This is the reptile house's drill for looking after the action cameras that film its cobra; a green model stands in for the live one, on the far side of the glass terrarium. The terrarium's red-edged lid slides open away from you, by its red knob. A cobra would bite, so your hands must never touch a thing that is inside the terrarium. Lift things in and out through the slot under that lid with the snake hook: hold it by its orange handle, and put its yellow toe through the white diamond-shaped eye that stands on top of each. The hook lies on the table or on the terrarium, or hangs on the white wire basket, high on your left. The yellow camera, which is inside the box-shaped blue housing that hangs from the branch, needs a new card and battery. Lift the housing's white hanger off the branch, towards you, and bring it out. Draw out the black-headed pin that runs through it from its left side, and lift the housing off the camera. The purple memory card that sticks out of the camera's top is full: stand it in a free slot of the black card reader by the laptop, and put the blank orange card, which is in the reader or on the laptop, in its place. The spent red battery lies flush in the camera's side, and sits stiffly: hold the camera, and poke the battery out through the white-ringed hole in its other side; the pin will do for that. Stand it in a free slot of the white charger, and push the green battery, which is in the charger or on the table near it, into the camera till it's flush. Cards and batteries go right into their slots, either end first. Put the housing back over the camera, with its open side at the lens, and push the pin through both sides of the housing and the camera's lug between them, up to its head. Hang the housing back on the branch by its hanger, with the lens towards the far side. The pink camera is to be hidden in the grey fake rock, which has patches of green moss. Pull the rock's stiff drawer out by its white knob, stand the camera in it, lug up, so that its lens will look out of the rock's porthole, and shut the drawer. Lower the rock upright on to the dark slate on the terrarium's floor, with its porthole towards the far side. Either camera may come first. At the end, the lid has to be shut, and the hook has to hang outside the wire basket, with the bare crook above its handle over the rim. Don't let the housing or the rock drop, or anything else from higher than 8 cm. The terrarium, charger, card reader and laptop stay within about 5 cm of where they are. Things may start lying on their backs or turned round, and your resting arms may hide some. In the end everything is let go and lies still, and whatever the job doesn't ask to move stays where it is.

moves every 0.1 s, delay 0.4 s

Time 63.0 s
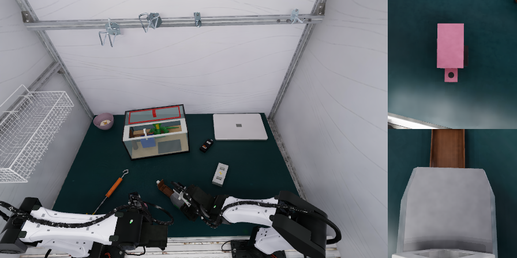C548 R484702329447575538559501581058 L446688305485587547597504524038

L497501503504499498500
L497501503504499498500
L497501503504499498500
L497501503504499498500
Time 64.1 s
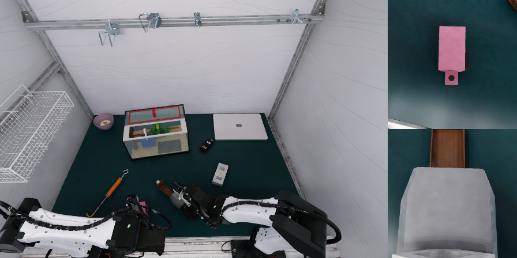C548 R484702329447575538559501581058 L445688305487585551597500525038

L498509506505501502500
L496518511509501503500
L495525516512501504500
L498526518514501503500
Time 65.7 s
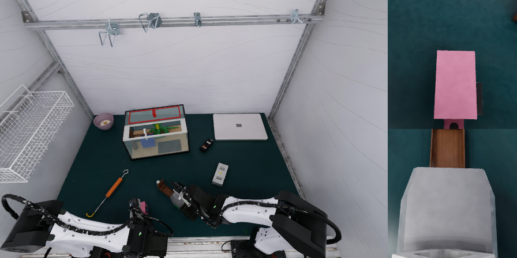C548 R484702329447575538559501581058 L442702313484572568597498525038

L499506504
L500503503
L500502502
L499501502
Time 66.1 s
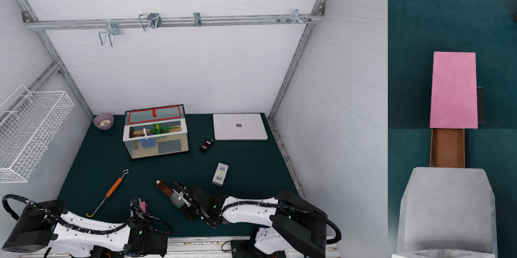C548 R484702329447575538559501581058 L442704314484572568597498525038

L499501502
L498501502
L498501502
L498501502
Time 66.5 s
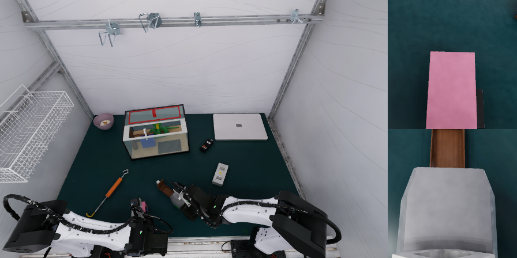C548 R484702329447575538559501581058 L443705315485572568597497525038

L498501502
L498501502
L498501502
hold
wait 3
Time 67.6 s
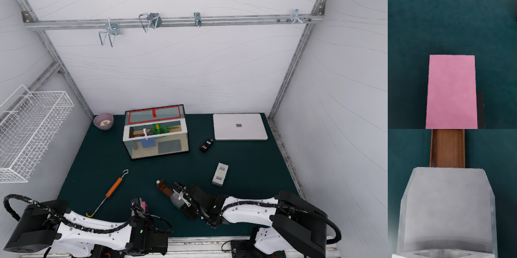C548 R484702329447575538559501581058 L442705315484571568597499524038

L500500500500500500486
L500500500500500500486
L500487500
L500474500
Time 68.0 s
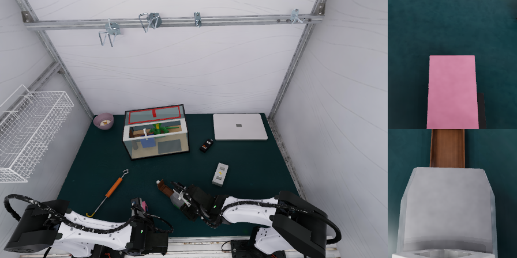C548 R484702329447575538559501581058 L442705315483571568597499524015

L501460500
L502451500499500498490
L500460503495498497490
L498471506490497497490
L499483508485495495490
L505489506482496492490
L510492504481497490490
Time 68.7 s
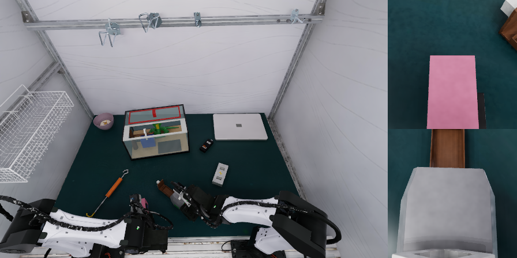C548 R484702329447575538559501581058 L444696316486572568597496525015

L514493502482499489490
L519492503481499486490
L522491504480498484490
L523490505481498483490
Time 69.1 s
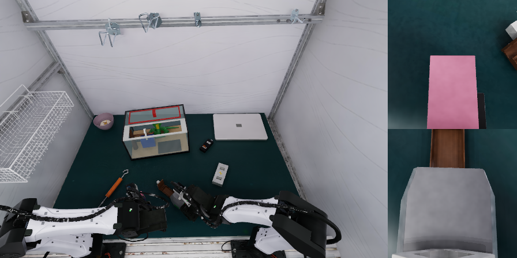C548 R484702329447575538559501581058 L442691321483579559594495534015

L523491504482498484490
L523493503482499484490
L524492505482498483490
L524491505482498483490
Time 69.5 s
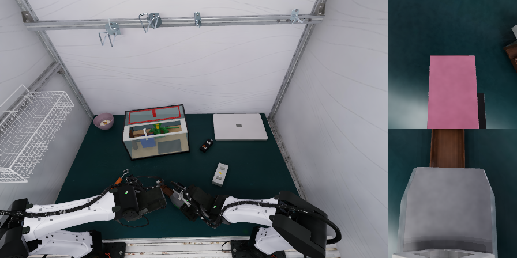C548 R484702329447575538559501581058 L444689324487589543591494541015

L525489505482498483490
L524489504482498483490
L523489504482497483490
L522488504482497483490
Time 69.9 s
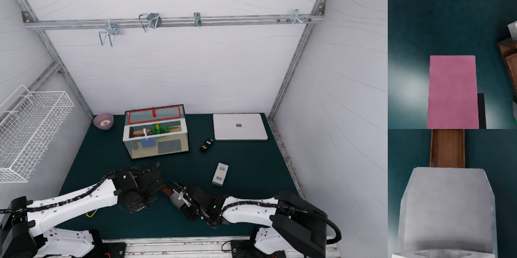C548 R484702329447575538559501581058 L446689327494596527587491549015

L523487504481497482490
L523486504482497482490
L522486503483497483490
L523485503483496483490
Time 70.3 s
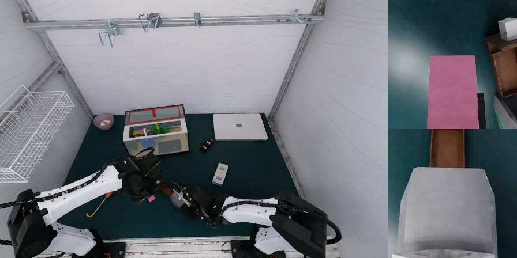C548 R484702329447575538559501581058 L450688331504599511582490556015

L523485504481496482490
L522484504482495482490
L521484503482496482490
L522483502482495482490
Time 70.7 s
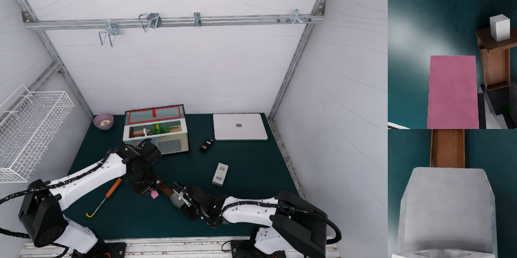C548 R484702329447575538559501581058 L453687335515599496577491563015

L523482504481495482490
L522482504481494482490
L522481504481494482490
L521480503481494482490
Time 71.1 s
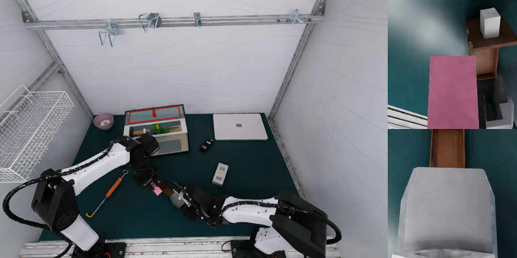C548 R484702329447575538559501581058 L456686338526595482572494569015

L521479503481494482490
L521486502482494482490
L520493501482494483490
L518501498486495486490
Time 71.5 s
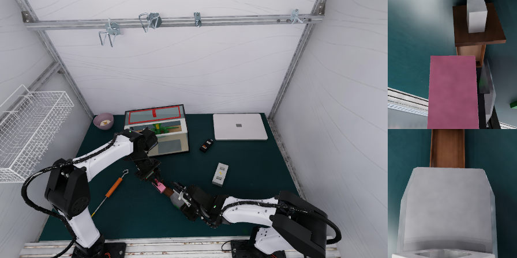C548 R484702329447575538559501581058 L459685342537587469567498574015

L516503498491497488490
L515502497495498490490
L513503497497498491490
L513500498497498492490
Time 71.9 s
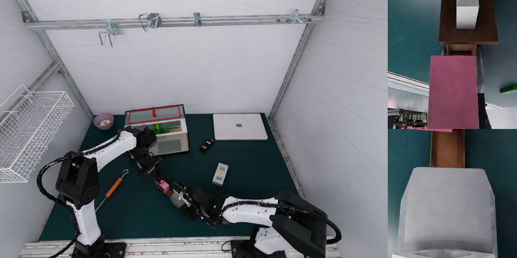C548 R484702329447575538559501581058 L461685344546579460563502577015

L513500498497498493490
L513499498497498493490
L513501497496498493490
L513502497496498493490
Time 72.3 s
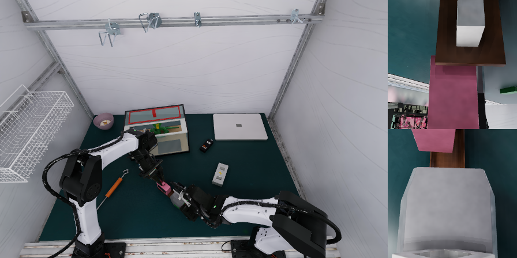C548 R484702329447575538559501581058 L462690344550575457563503578015

L513502497496498493490
L513499497496497493490
L513495497496497493490
L513493497496497493490
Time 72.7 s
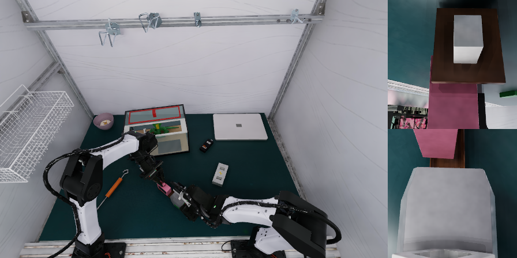C548 R484702329447575538559501581058 L462692344550575457563503578015

L512491497496498493490
L512491496495498494490
L512491496495498494490
L512491496495498494490
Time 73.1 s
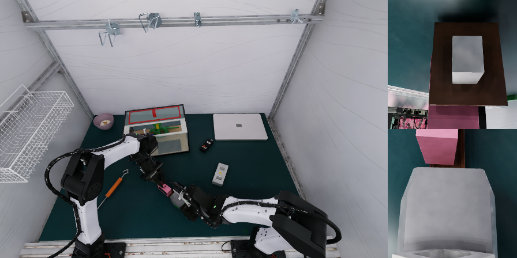C548 R484702329447575538559501581058 L463695344550575458562502578015

L512491496495498494490
L512491496495498494490
L512490496495498494490
L511491497496498494490
L508492498497498495490
L506492499497498496490
L506493499498498496490
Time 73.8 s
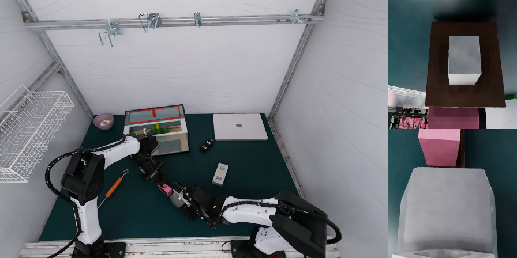C548 R484702329447575538559501581058 L463695344551575458562502578015

L505493499498498497490
L505494499498498497490
L505494499498499497490
L505494499498499497490
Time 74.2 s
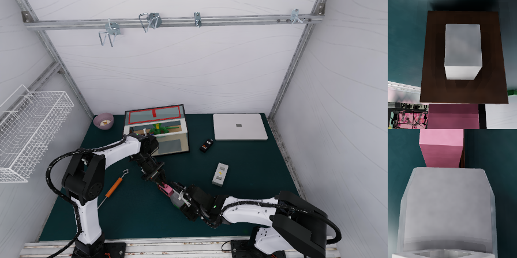C548 R484702329447575538559501581058 L464694343553573457562502579015

L505493499498499497490
L505494499498499497490
L505494499498499497490
L505493499499499497490
L505494499498499497490
L506495499498499497490
L507497499498499497490
L507497499498499497490
L506497499499499497490
L506496500499499496490
L506496500499499496490
L505495500499499496490
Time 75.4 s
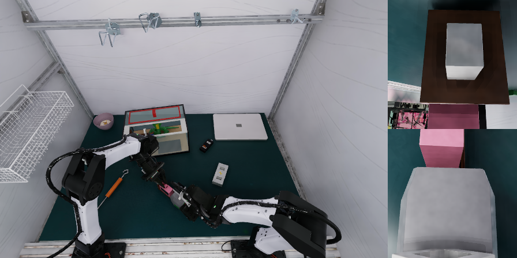C548 R484702329447575538559501581058 L464694343553573456562503579015

L505495499499499497490
L505495499499499497490
L505495499499499497490
L505495499499499497490
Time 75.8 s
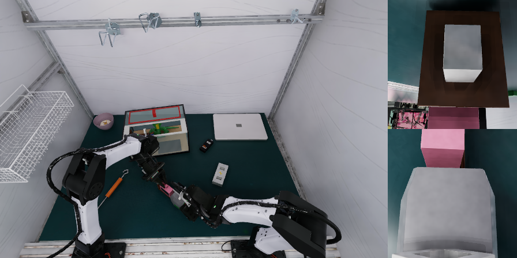C548 R484702329447575538559501581058 L465694343553573456562503579015

L505495499499499497490
L505496499499499497490
L504497500
L502497500
L501498500
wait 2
L500502500
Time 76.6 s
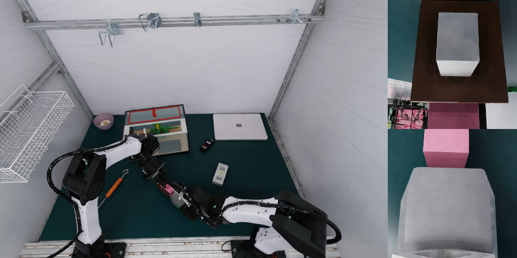C548 R484702329447575538559501581058 L466694343555571456561502579015

L500505500
L500505500
L500507500
L500509500
L500509500
L500507500
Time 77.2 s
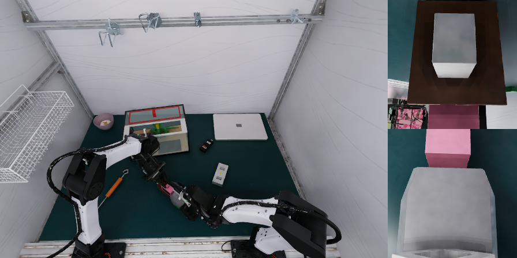C548 R484702329447575538559501581058 L466694343555571456561502579015

L500505500
L500503500
L499503500
L499503500
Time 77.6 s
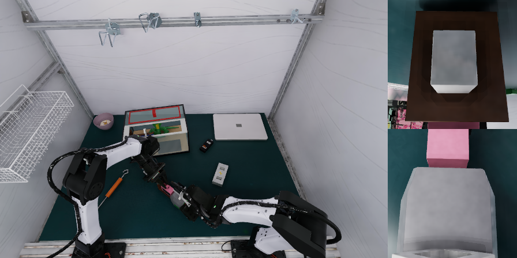C548 R484702329447575538559501581058 L466695343555571457561501579015

L499503500
L499503500
L500503500
L500503499
L500502500
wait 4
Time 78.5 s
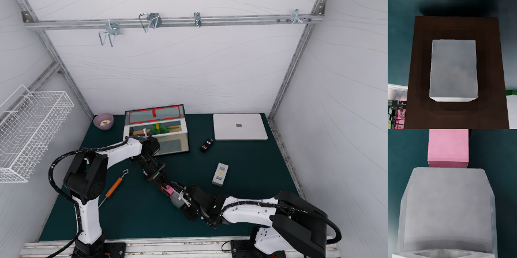C548 R484702329447575538559501581058 L466696343555571456561501579015

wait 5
L500501500500500500518
L500501500500500500518
L500499500500500500515
hold
hold
L498499499
L498490500
L498480500
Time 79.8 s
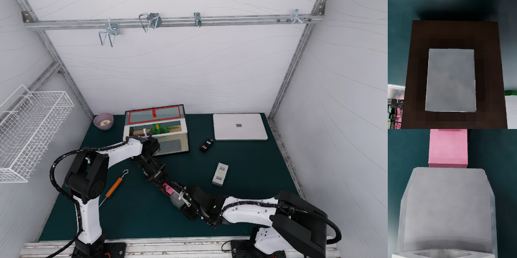C548 R484702329447575538559501581058 L466697343556570456561502579032

L492470504
L487462509502500501500
L480472511505501505500
L474485513507501509500
L471497512509502513510
L471502513511502514510
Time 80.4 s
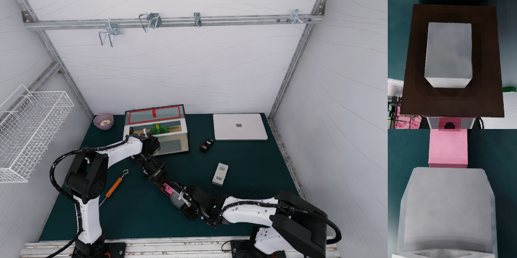C548 R484702329447575538559501581058 L467695344556570455561503579032

L471504515512502515506
L473504516512502514500
L477502516512502512500
L480500516512502510500
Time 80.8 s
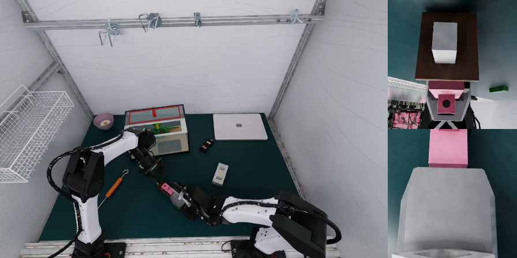C548 R484702329447575538559501581058 L461691348552574458560503580039

L483498515511501508500
L485497514511501507500
L486497514510501507500
L486496513510501507500
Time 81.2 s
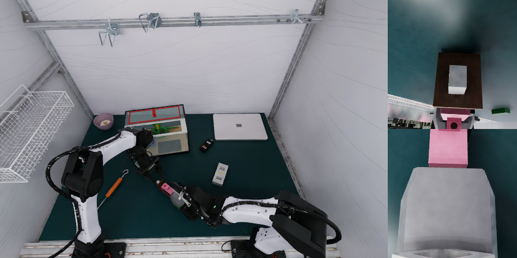C548 R484702329447575538559501581058 L455694351543582462560505580042

L486496513510501507500
L487495512509501506500
L489494510508501505500
L491493508507501504500
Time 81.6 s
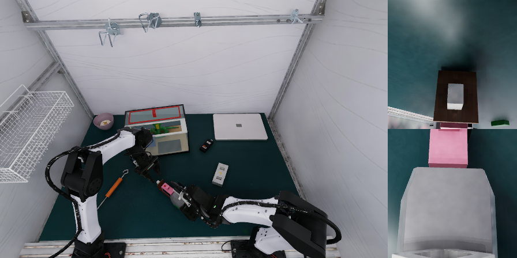C548 R484702329447575538559501581058 L452696353539585465560505580042

L492492507507501503500
L493492507507501503500
L493491507506501502500
L493491506506501502500
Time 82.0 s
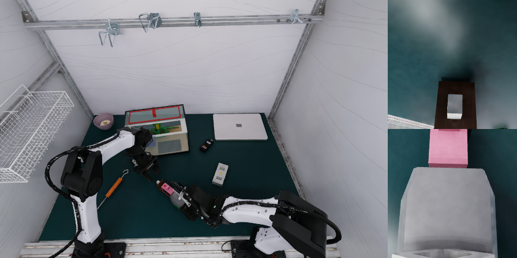C548 R484702329447575538559501581058 L451697354536587467560505580042

L493491506506500502500
L494491506506500502500
L494491506506501502500
L494491505506501502500
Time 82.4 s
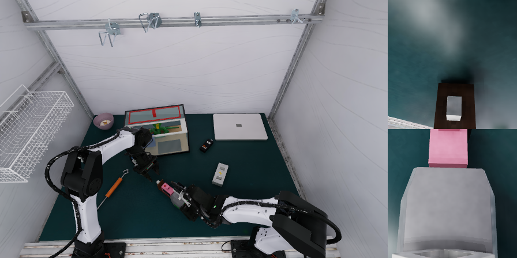C548 R484702329447575538559501581058 L451698355536588468560504580042

L494491505506501502500
L494491505506501502500
L494491505506501502500
L497500503506501502500
L500507501506501502500
L501509500505501502500
L501511499504500503500
L502511500504500503500
L503510500504500503500
L501506502504500502500
L500506503504499502500
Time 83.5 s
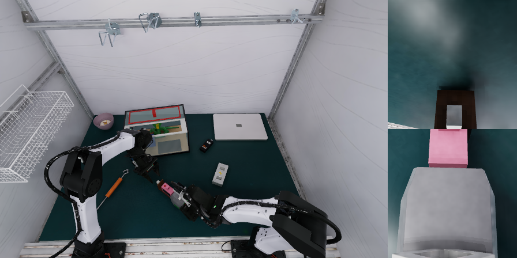C548 R484702329447575538559501581058 L451700354536588469561503579042

L500506502504499502500
L501507501503500503500
L502506501503500502500
L501505502503500502500
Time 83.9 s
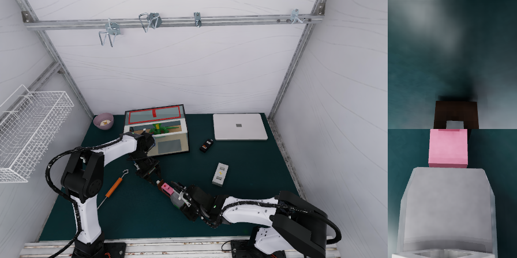C548 R484702329447575538559501581058 L452703353536588470561503579042

L499505502503500503500
L498503502502500503500
L498501502502500503500
L497501501502500503500
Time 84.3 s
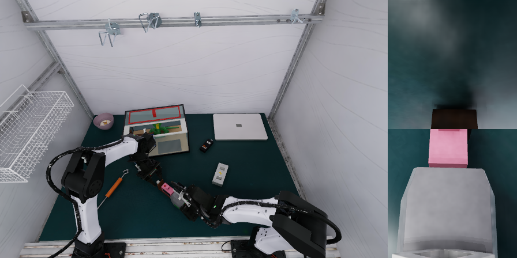C548 R484702329447575538559501581058 L453705353536589471561502580042

L497501501502500503500
L497501501502500503500
L497501501502500503500
L497501501502500503500
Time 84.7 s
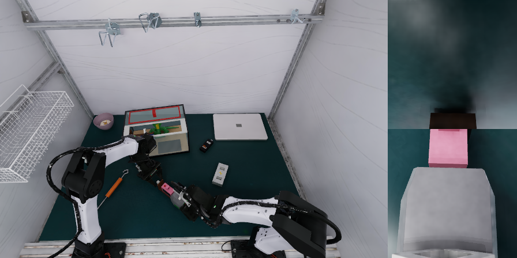C548 R484702329447575538559501581058 L454706353536589471560501580042

L497500501502500503500
L497500502502500502500
L497499502502500502500
L497499502
L497499502
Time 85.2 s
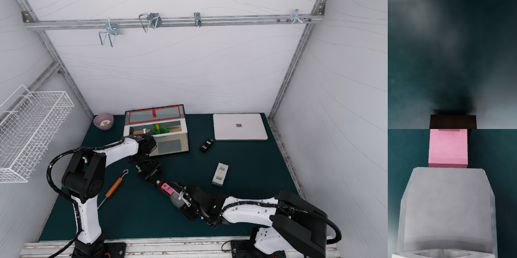C548 R484702329447575538559501581058 L454706353536589471560501580042

L497499501502501502491
L497499502502501502491
L497499501502501502482
L497499501502501502482
L498499501501500502483
L498499501501500502487
L498499501501500502489
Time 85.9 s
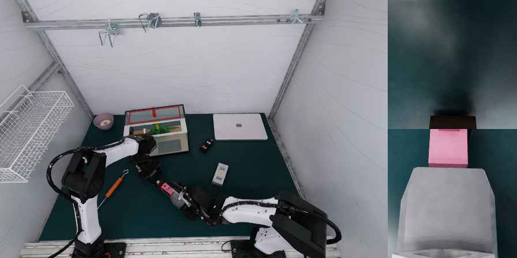C548 R484702329447575538559501581058 L454707353536589472560501580030

L498499501502500502490
L498499501502500502495
L498499501501500501495
L507499495501500501495
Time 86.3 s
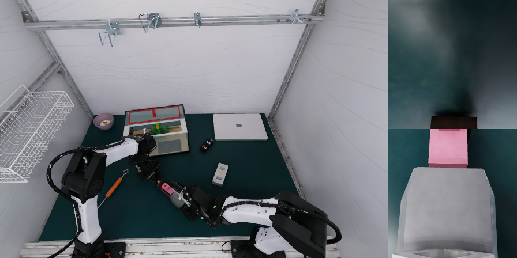C548 R484702329447575538559501581058 L453707353535589472560502580013

L515499488
L522499482
L526499479
L518499486
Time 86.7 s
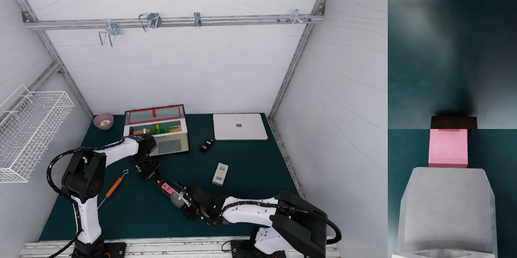C548 R484702329447575538559501581058 L453707353535589472560502580013

L515499487
L513499489
L515499488
L511499491
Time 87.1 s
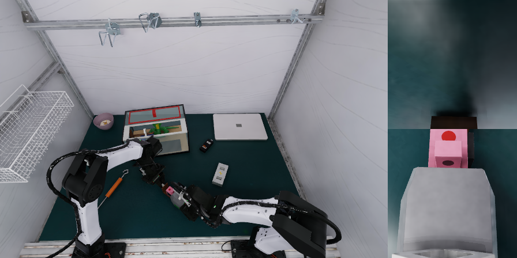C548 R484702329447575538559501580058 L460707348535589471560502580013

L509499492
L507499494
L508499493
L508499493
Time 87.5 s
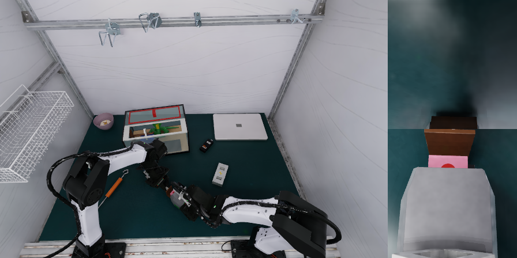C548 R484702329447575538559501580058 L465707344535589471561502580013

L508499493
L507499494
L506499495
L504499496
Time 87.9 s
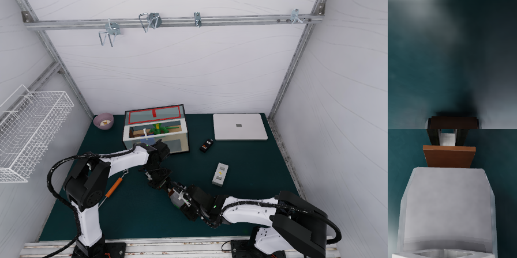C548 R484702329447575538559501580058 L467707343535589471561502580013

L502499498
L501499499
hold
hold
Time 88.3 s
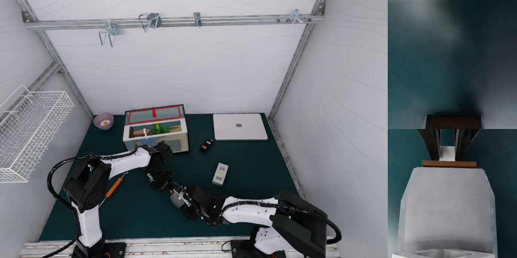C548 R484702329447575538559501580058 L469707341535589471561502580013

hold
hold
hold
hold
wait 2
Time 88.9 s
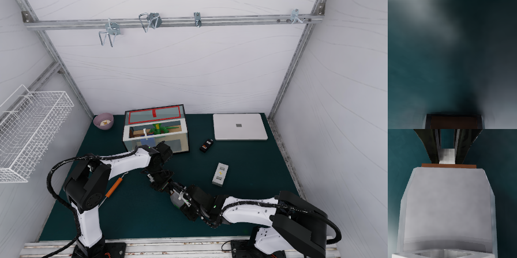C548 R484702329447575538559501581058 L470707340535590472560502580013

hold
hold
hold
L500500500
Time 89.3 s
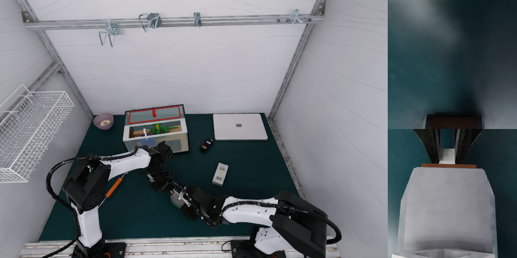C548 R484702329447575538559500581058 L470707340534590473560502580013

L500500500500500500518
L500500500500500500518
L500499500500500500513
L499499503
L499498503
L499498503
